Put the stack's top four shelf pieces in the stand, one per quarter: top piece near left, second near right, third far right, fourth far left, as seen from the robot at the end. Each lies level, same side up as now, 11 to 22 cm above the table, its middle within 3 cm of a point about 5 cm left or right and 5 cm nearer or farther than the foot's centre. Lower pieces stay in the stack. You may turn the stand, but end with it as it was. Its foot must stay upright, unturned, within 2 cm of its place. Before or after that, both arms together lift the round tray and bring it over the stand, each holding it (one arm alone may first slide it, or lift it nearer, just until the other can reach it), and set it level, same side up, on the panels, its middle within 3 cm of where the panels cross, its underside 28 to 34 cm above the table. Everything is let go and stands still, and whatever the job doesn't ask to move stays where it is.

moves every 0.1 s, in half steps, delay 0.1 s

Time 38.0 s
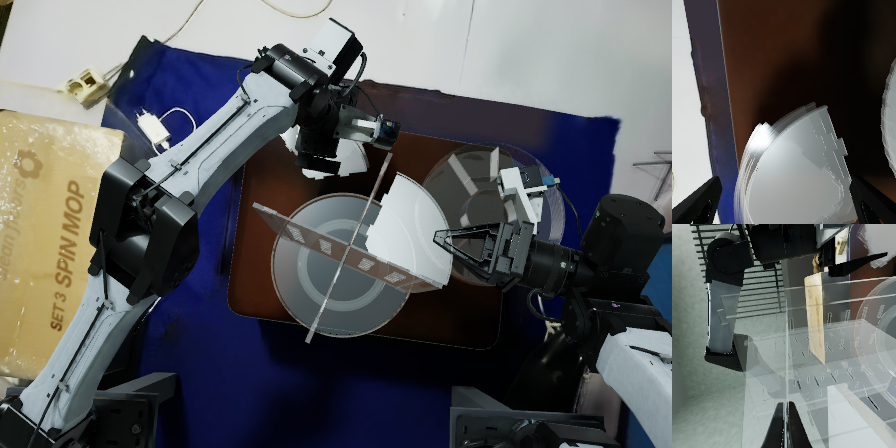C581 R531649270406517530514598487003 L504699316529596498475506403093

R486504503508498501498 L493536481492498505500
R486506501 L493534481492498505500
R486506501 L492534479492498505500
R484506503 L492534479491498507500
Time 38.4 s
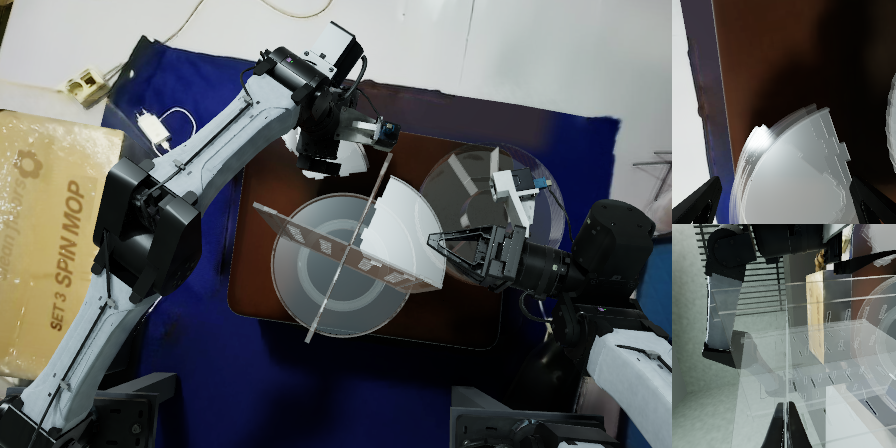C581 R529650269406516529514599490003 L504700316529596498475506403093

R488506503 L490534479491500507500
R490502503 L492532479491500507500
R494500504 L492532479491500507500
R494500504 L492532479491500507500
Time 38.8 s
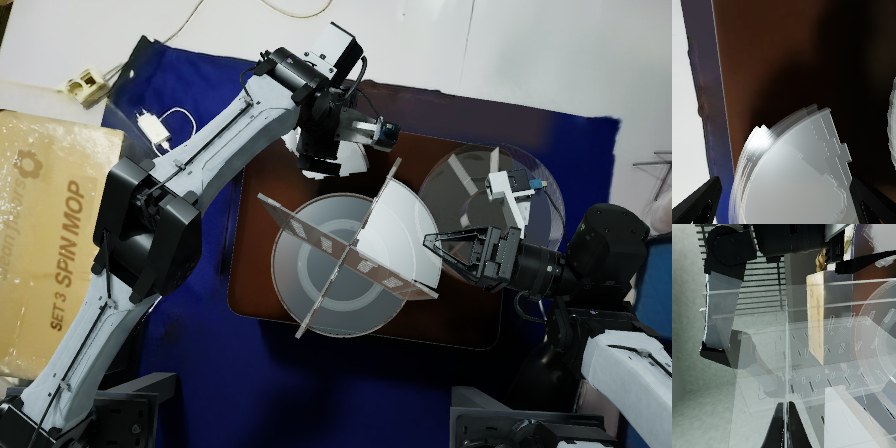C581 R528651269406516529513599491003 L504701316529596498475506403093

R494500502 L492530479491500507500
R494500502 L492532479491500507500
R494500502 L491530481492500505500
R494502502 L491530483492498505500
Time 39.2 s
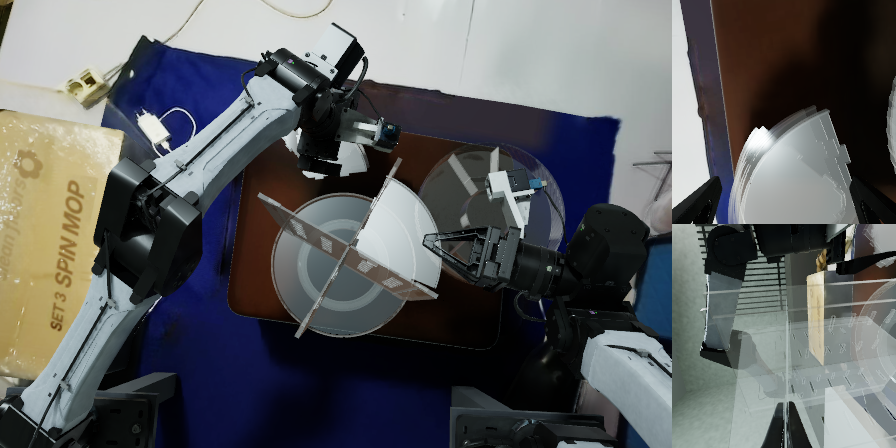C581 R528651269406515529513599491003 L504701316529596498475506403093

R494500502 L489530483492498505500
R496500502 L489530483492498505500
R496502502 L489530483492498505500
R496502502 L489530481492498505500
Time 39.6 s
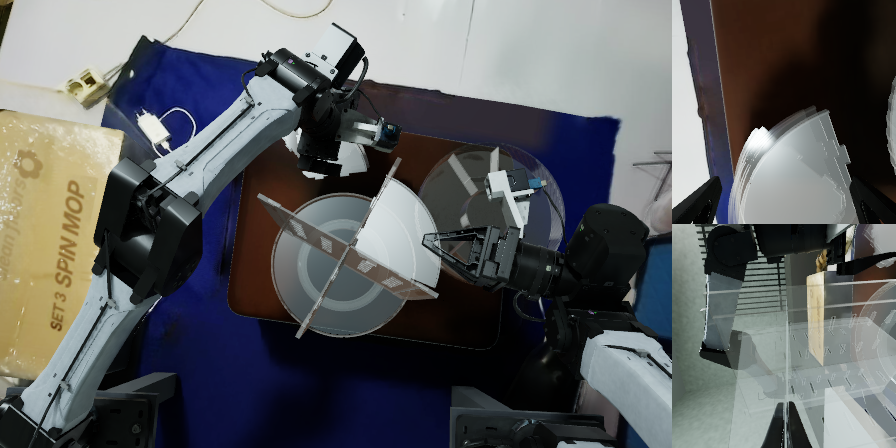C581 R528651269406516529514599491003 L504701316529596498475506403093

R496502502 L489530481492498505500
R496500502 L489528483492500505500
R496502502 L493522487494500506500
L493522487494500504500
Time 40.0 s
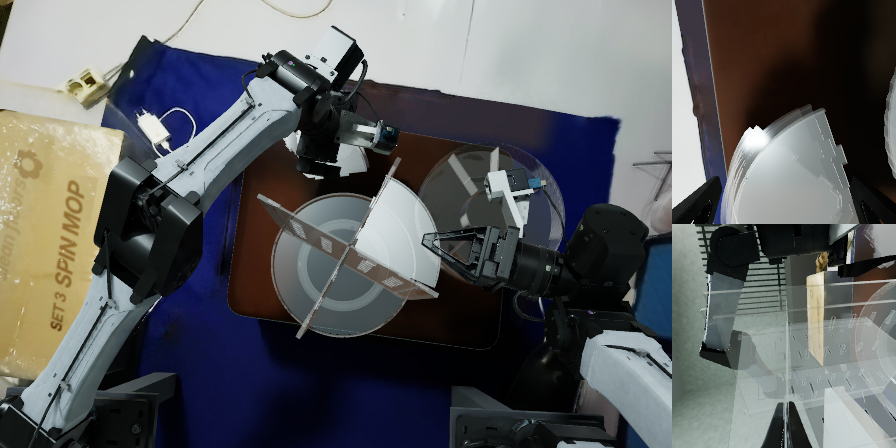C581 R528651269406516529514599491003 L504702315528596497475504403093

L495520490494500504500
L495518490
L495516490
L495516490
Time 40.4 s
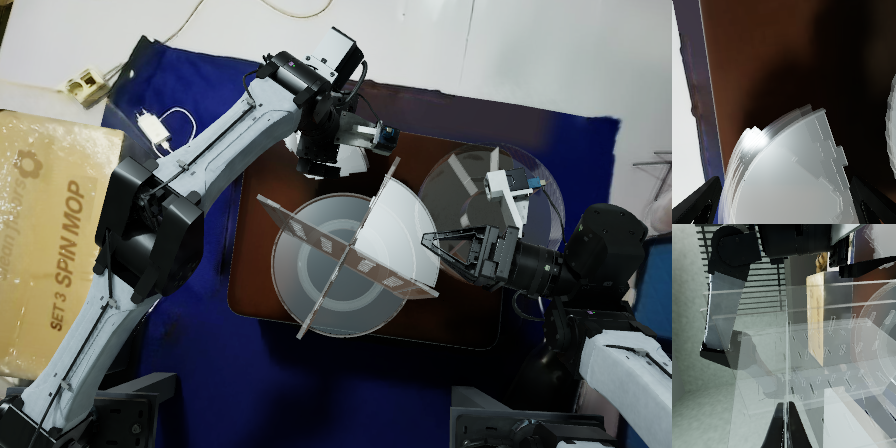C581 R528651270406516529514599491003 L503703315528596497475504403093

L497516492
L497516492
L495514490
L495514490
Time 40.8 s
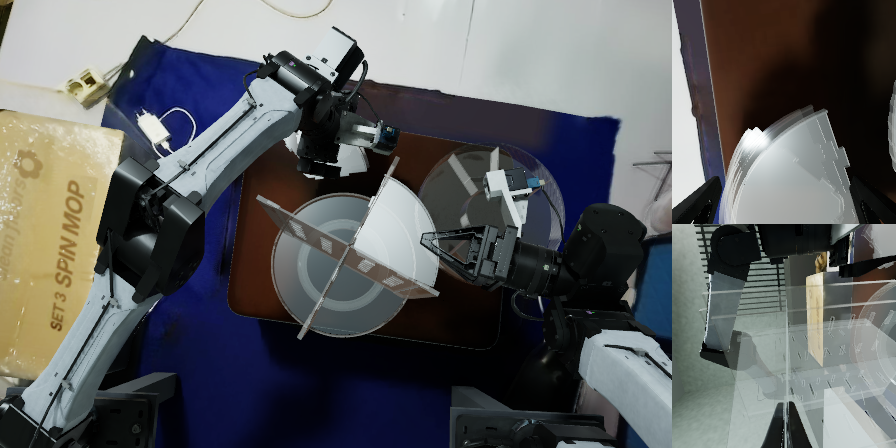C581 R528651270406516529514599491003 L504703315528596497475504403093

L495514490
L495514488
L495514490
L495514490
L495514490
L495514490
L495514490
L495514490
L495514490
L497510492
L498506494
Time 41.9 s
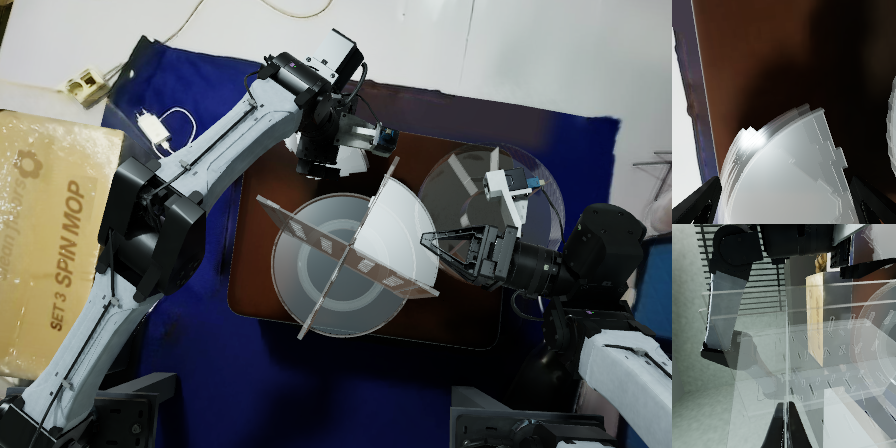C581 R528651270406516529514599491003 L503704314527596496475503403093

L498506494
L498506496
L498506496
L498506496
L498504496
L500504496
L500504496
L498504496
L500504496
L500504496
L500504496
L500504496
L500504496
L500504496
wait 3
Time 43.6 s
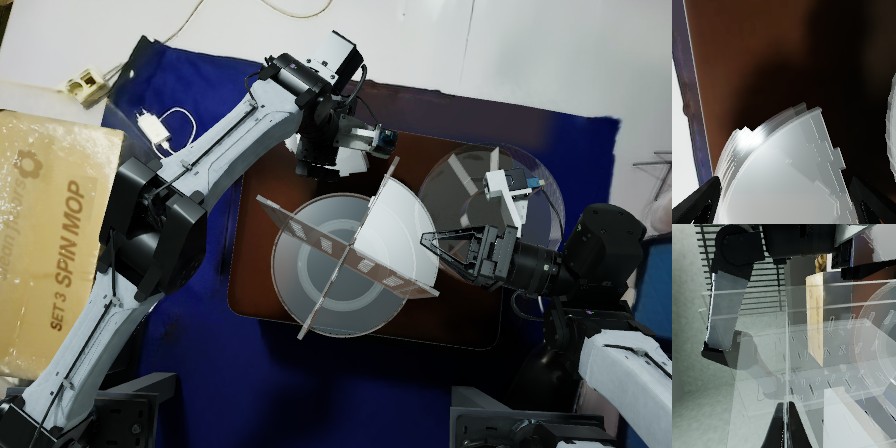C581 R528651270406516529514599491003 L503705314526596495475502403093

hold
R498498500 L504498500500500498500
R494498502 L508496503502500496500
R494498502 L508496503
R494498502 L506498502
R496500502 L506498502
L504498502
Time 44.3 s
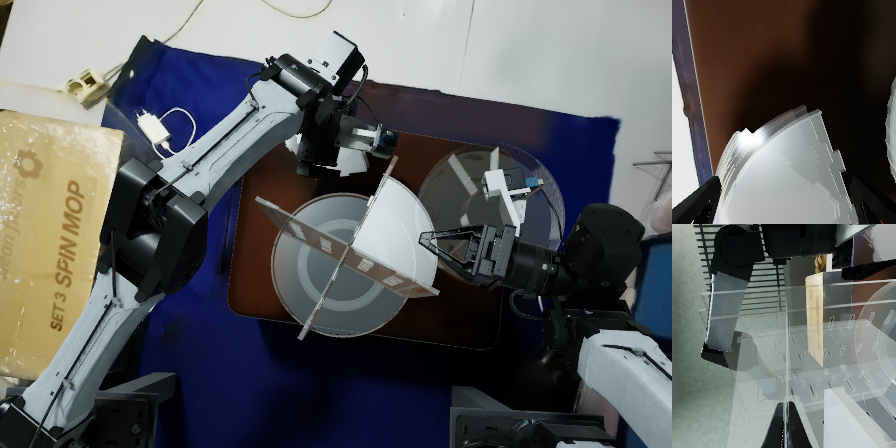C581 R527651270406516529514599491003 L503705314527596495475502403093

L504498502
L502498500
L502498502
L502498500
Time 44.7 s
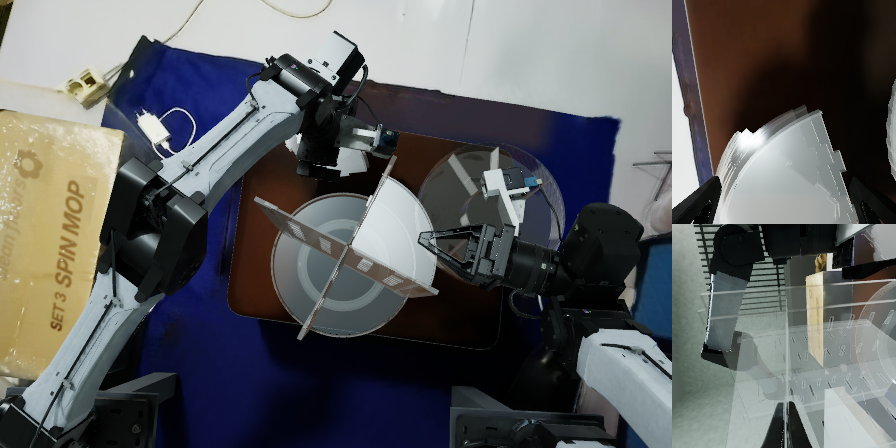C581 R527651270406516529514599490003 L503705314527596495475502403093

L502496500
L502496500
hold
L502496500
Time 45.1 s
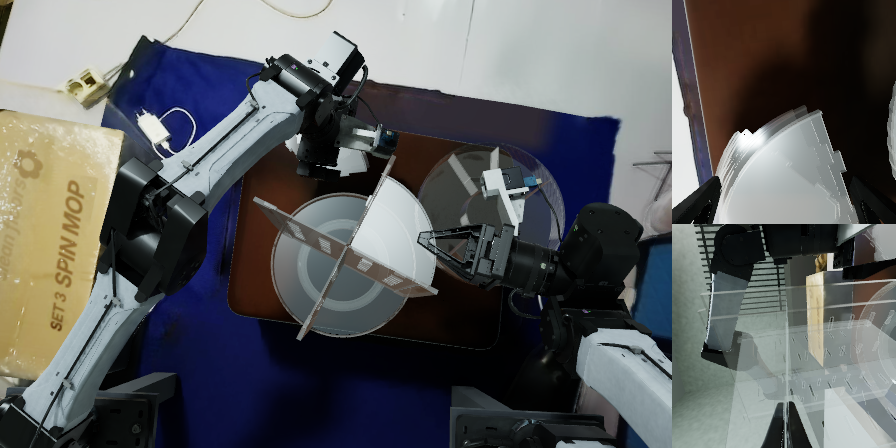C581 R527651270406516529514599491003 L503705314527596495475502403093

L502496500
L502494500
L504492502
L502490502
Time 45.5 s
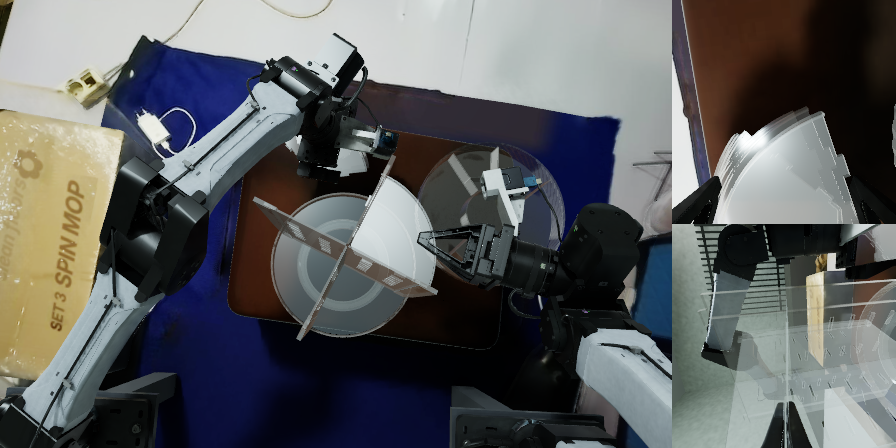C581 R527651270406516529514599491003 L503706314527596495475502403093

L502490502
L504490502
L502488502
L502488502
L502490502
L504490502
L502490502
L502488502
L504488502
R502500500 L507470507502500496500
R504500498 L511454513507500493500
L511452513507500493500
R504500498 L511450513507500493500
R504500498 L511448515507500493500
R506500496 L505452508506500496500
R506500496 L500458502504502500500
R506500496 L498466502
R506498496 L496474500502502502500
R504498496 L496478500
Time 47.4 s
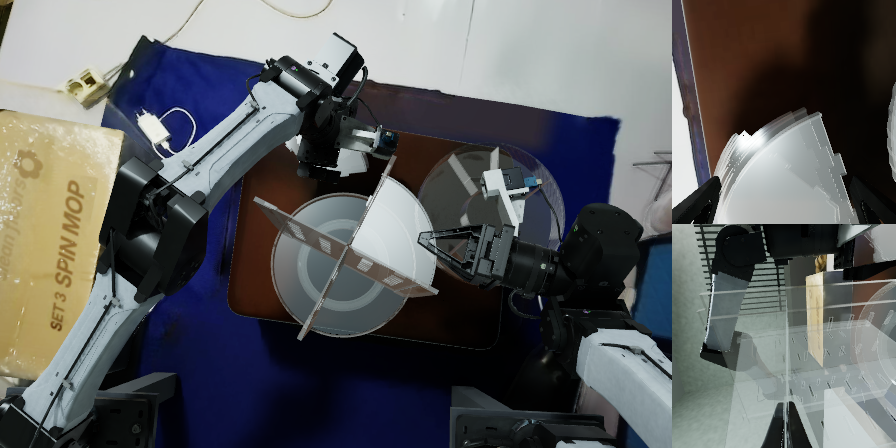C581 R527651270406516529514599491003 L503705313527596495475502403093

R504498496 L496480500
R504496496 L496484498500502502500
R504496496 L496488498
R504496496 L496488498
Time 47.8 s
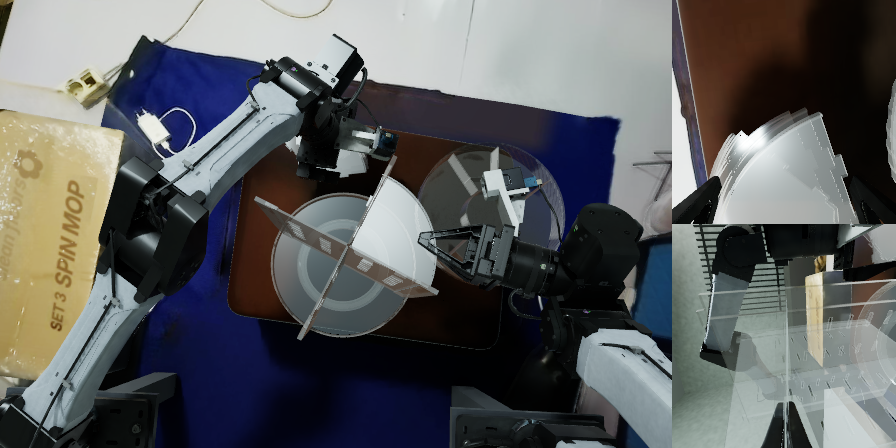C581 R527651270406516529514599491003 L503706313527596494475501403093

R504496496 L494490498500500502500
R504496496 L494492498
R504496498 L494492498
R502496498 L494492498
L494492498
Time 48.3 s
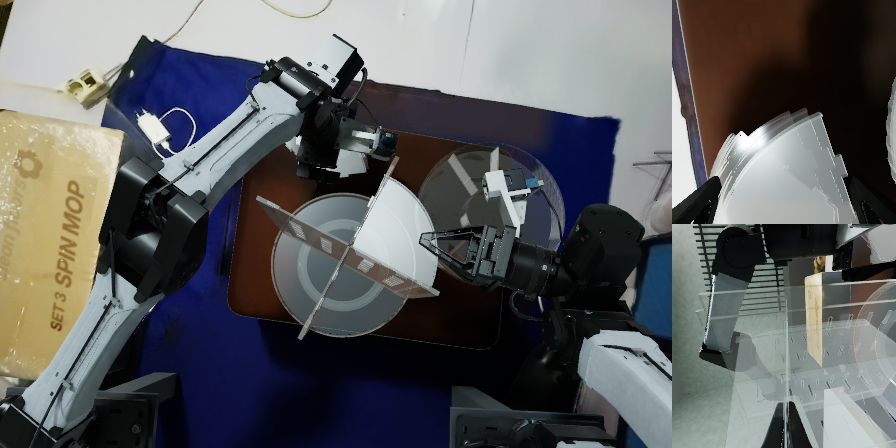C581 R527651270406517530515598490003 L503706313527596495475501403093

R500496498 L494492498
R500496498 L494492498
R500496498 L494492498
R500496498 L494492498
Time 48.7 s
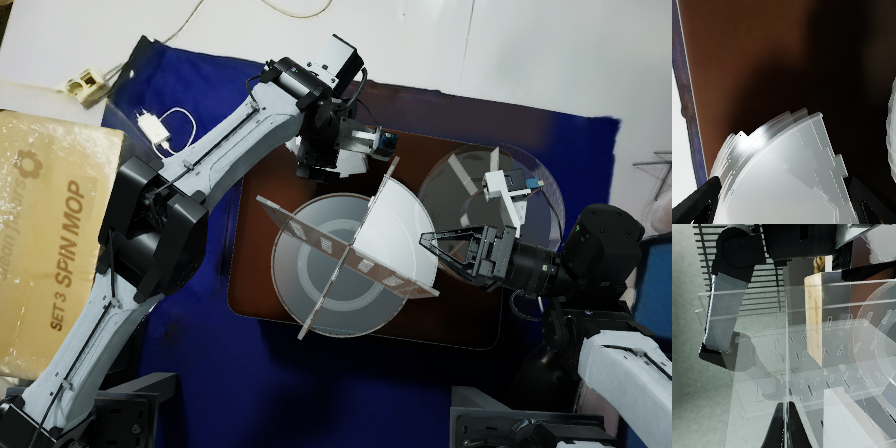C581 R527651270406517530515598490003 L503706313527596495475502403093

R500496498 L494492498
R500496498 L494492498
R500496498 L496492498
L496494498
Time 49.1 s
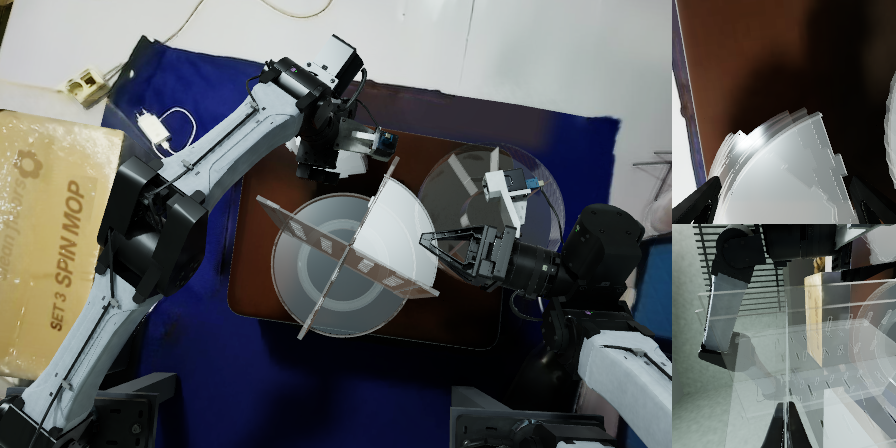C581 R527651270406517530515598490003 L503705313527596494475501403093

L496492500
L496494500
L498494500
L498492502
L498494500
L498492502
L498494502
L498494502
L498494502
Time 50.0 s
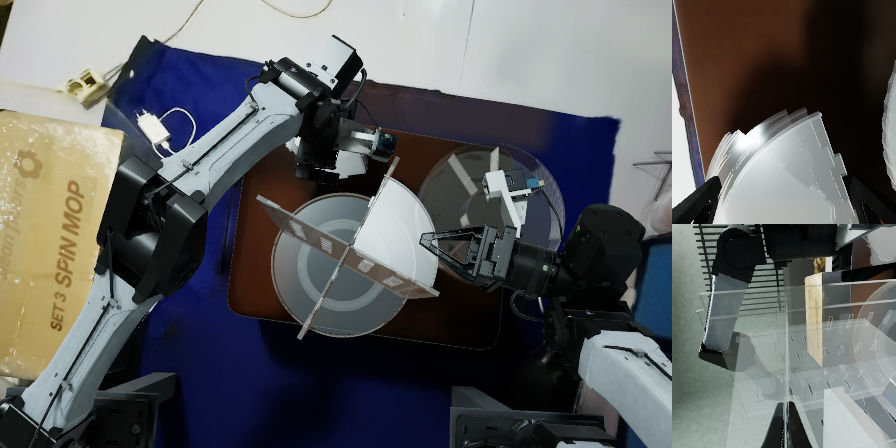C581 R527651270406517530514598490003 L503705313527596494475501403093

L498492502
L498492502
L498494502
L498494502
L498492502
L505464510504500498500
L511432519510500495500
L514422521513502493500
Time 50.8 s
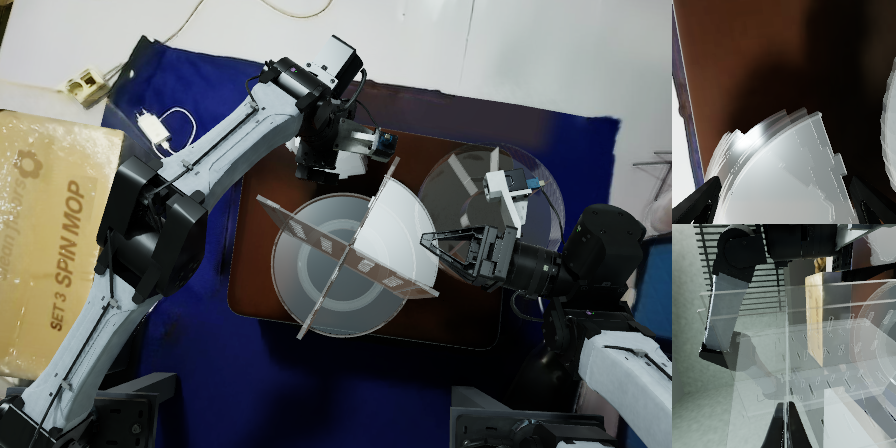C581 R528651270406516530514599491003 L502705312526596494475500403093

L518416530517500489500
L518430528515502491500
L512452521513502493500
L505478512508502497500
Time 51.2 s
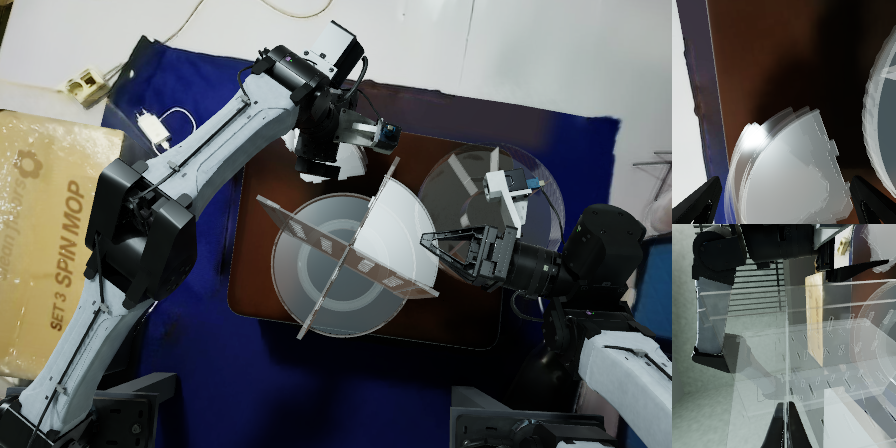C581 R528651270406516529514599491003 L503697314528596496475504403093

L501486508506502498500
L500500506504502498500
L501508508504502498500
L503512510504502498500
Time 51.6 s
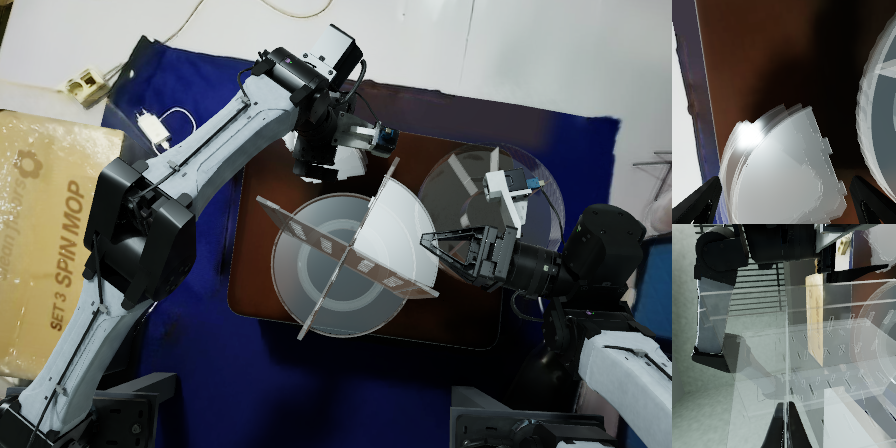C581 R527651270406516529514599491003 L502698312527596494475501403093

L505514512504502498500
L505518512
L503522510504502500500
L503524510
L501530508
L500536506502502502500
L500536506
L500536506
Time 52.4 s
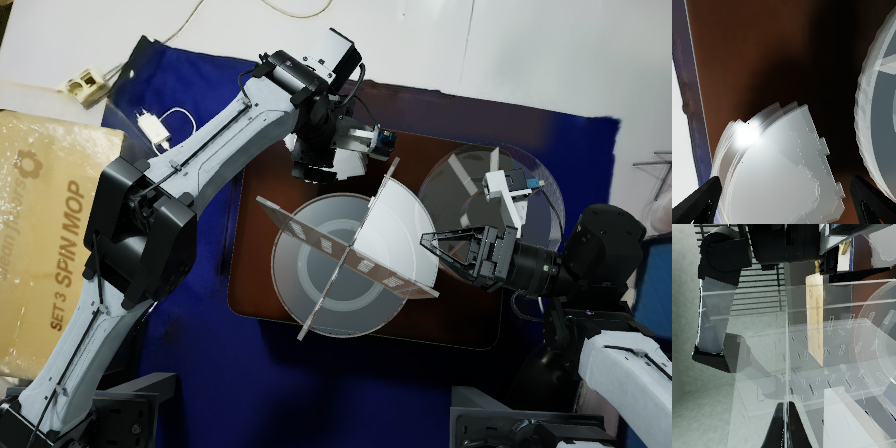C581 R527651270406516529514599491003 L502699311526596494475500403093

L500538504500502502500
L500540504
L500538504
L502534506
L501528508
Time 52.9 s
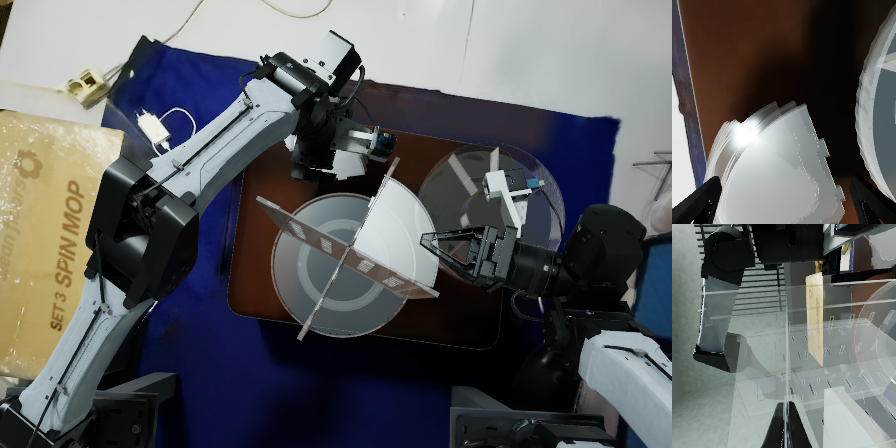C581 R527651270406516529514599491003 L501701311526596493475500403093

L501526508
L503526508
L501526508
L503526508
L501526508
L503526508
L501526508
L503526508
L501526508
L501526508
L501526508
L503526508
L503526508
L503522508
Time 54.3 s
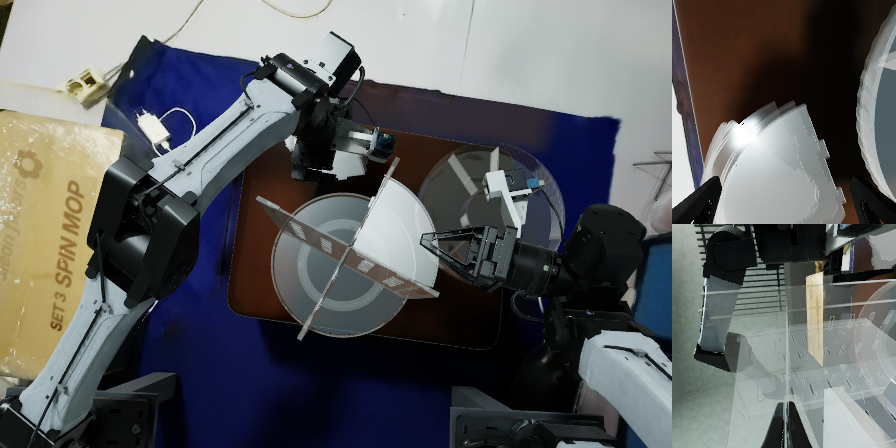C581 R527651270406516529514599491003 L501702311525596492475499403093

L503514510
L505510512
L505510512
L505510512
L505510510
L505512510
L503512510
L503512510
L503512510
L503512510
L503512510
L503512510
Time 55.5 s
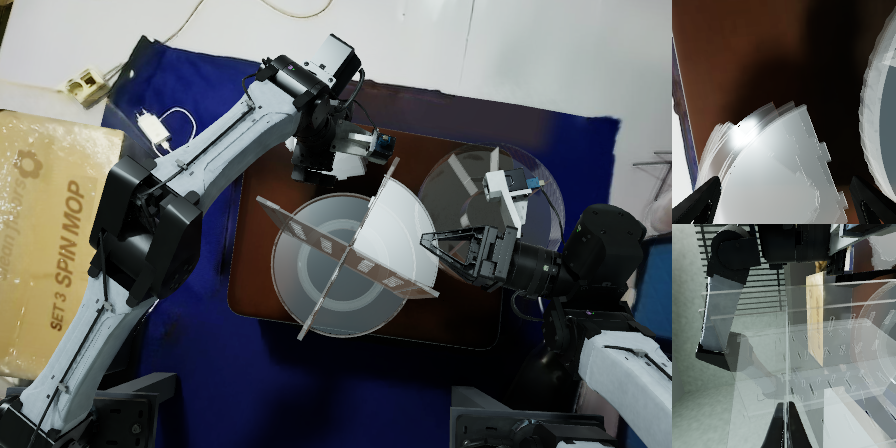C581 R527651270406516529514599491003 L501703311525597492475499403093

L503510510
L503510508
L503508508
L503508508
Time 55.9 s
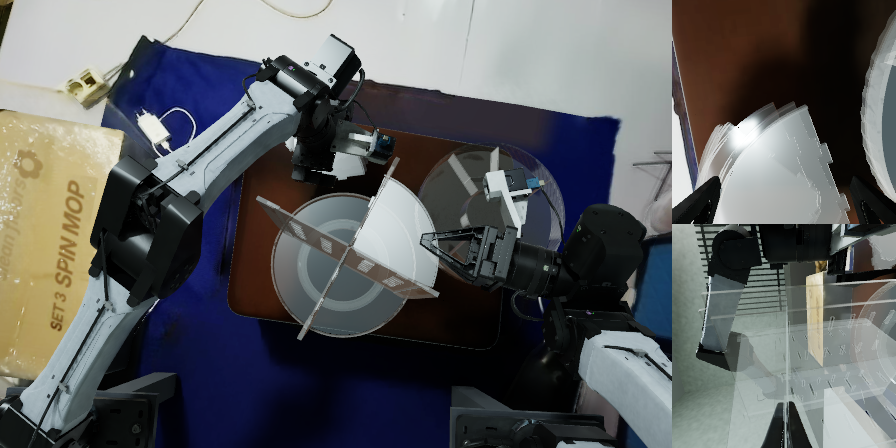C581 R527651270406516529514599491003 L501703311525597492475499403093

L503508508
L503508508
L503508508
L503508508
L503508508
L501506508
L501506508
L501504508
L502504506
L502504506
L501504508
L502504506
L502504506
L502504506
L502504506
L502504506
L502504506
L502504506
L502502504
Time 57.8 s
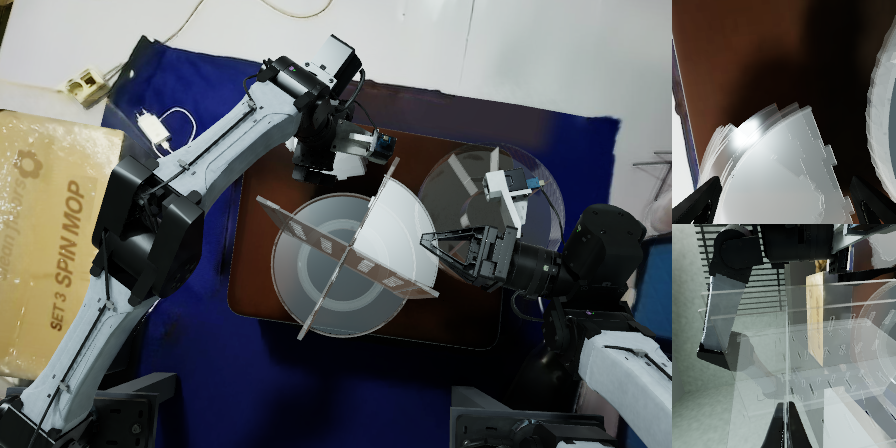C581 R527651270406516529514599491003 L501704311525597493474499403093

L502502504
L502502504
R500500502500500500524 L502500504502500500482
R500500502500500500524 L502500504502500500482
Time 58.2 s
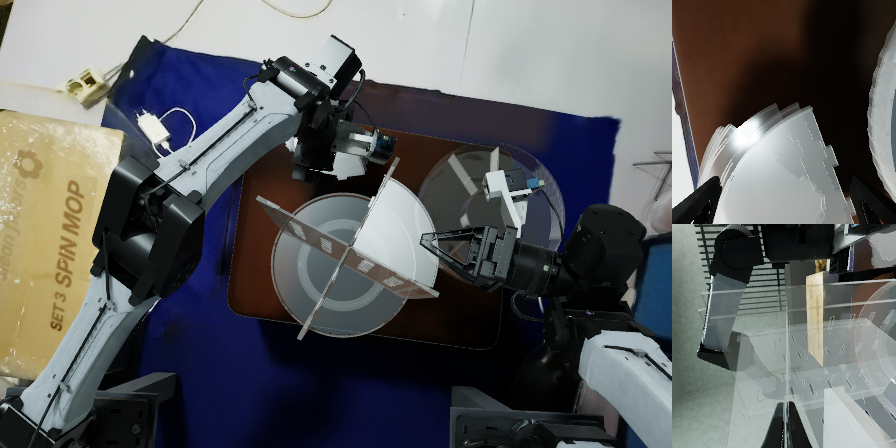C581 R527651269406516529514599491007 L501704311525597493474500403090

R502500502500500498517 L502502502500500500491
R504504506 L502502502500500500495
R505502510502504496500 L500500502500500500495
R505500514506506496500 L498500500500500500495
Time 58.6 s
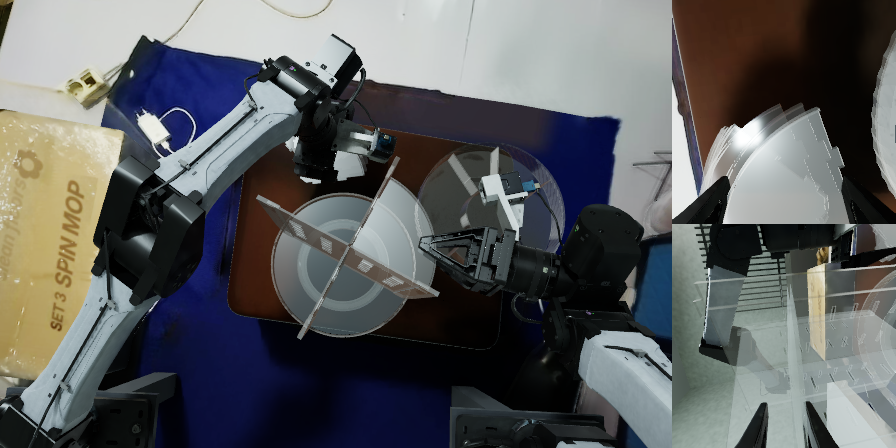C581 R527651268405515526513599489026 L502704312525597494474500403081

R505498516506506496540 L498502498500500500505
R505500516506506494540 L498502498
R505500516504506494533
R505502516504506494514
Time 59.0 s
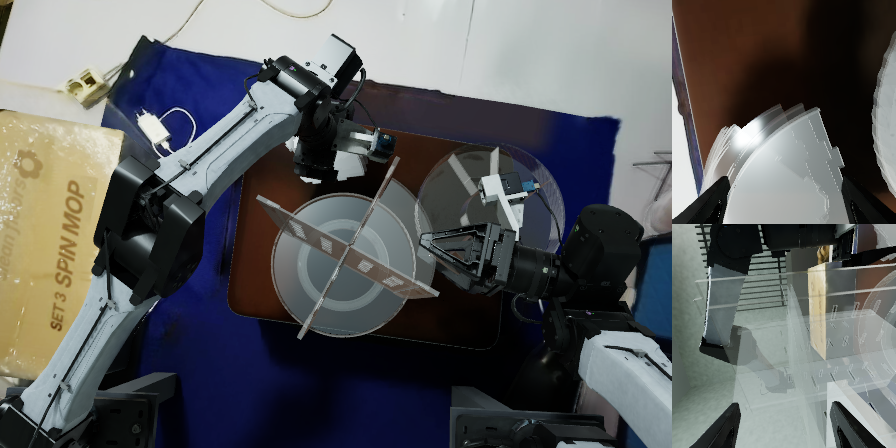C581 R527651268405515526512599489069 L502704312525597494474500403081

R505500516506506494507
R505498518508506495500 L498502498
R505498518508508495500 L496502498
R505498518508506495500 L498502498
R505498516508506495500 L494472496
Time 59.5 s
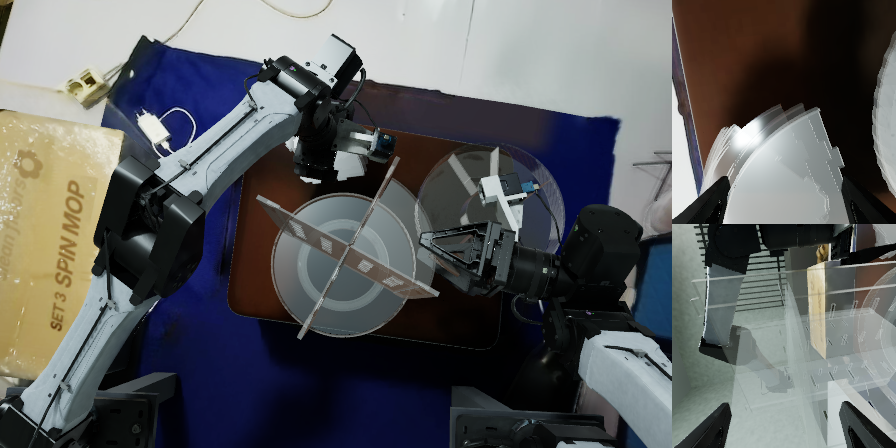C581 R527651267405515526512599488079 L502704312525597494474500403081

R507500517506508494500 L492442495
R507500517506508494500 L492420497
R507500517506508494500 L484392495
R507500517506508494500 L482368501502500496500
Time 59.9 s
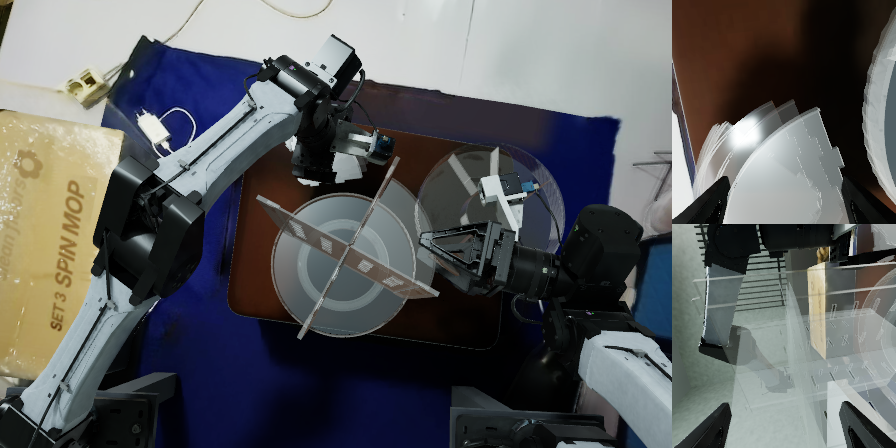C581 R527651267404515526512599489079 L500703310523597491474497403081

R507500517506508494500 L483362507504500494500
R518500522506512494500 L461372511501500492500
R530502526504516496500 L439392511497502492500
R532502525504516496500 L435412507495502492500
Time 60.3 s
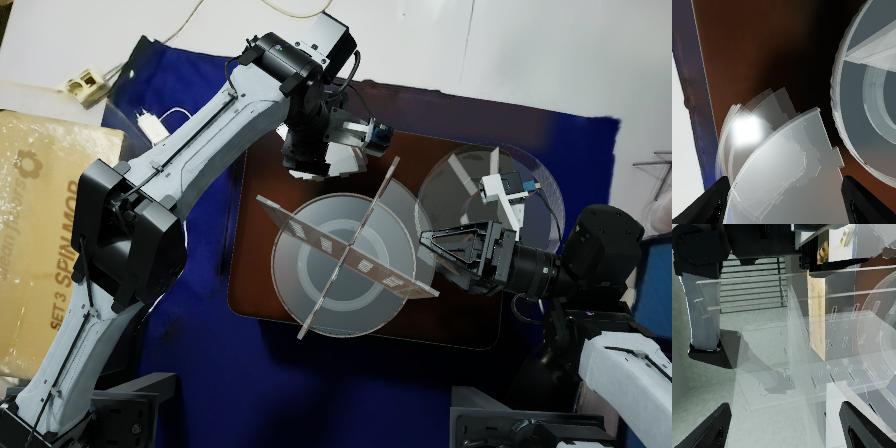C581 R527651268405515527513599489079 L497690311524597492473498404081

R546502530504522496500 L430418502491502489500
R554502530502524496500 L430422496489504489500
R562502533502528496500 L428420492489506487500
R558502531502526496500 L425418488489506487500
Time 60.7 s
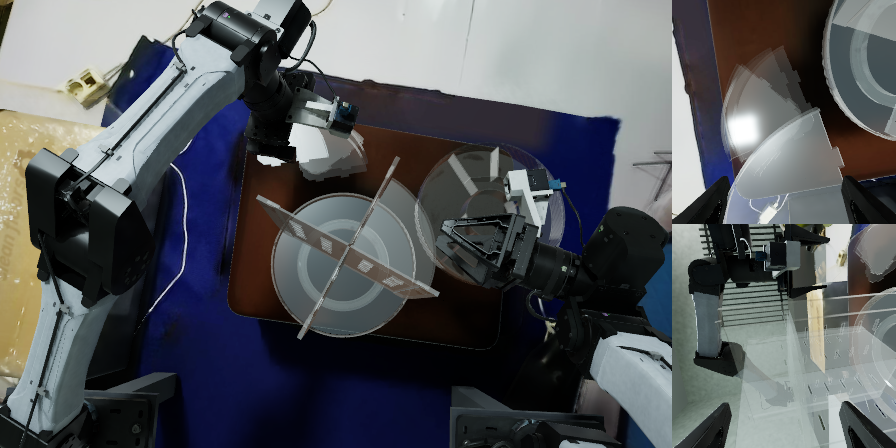C581 R534650272408515537512599489079 L485683314526596488474495404081

R554502526500524498500 L421414484489508485500
R552500524500522498500 L423412482489508485500
R539500519500518498500 L445426480491508487500
R525490512498512498472 L450426470491506487500
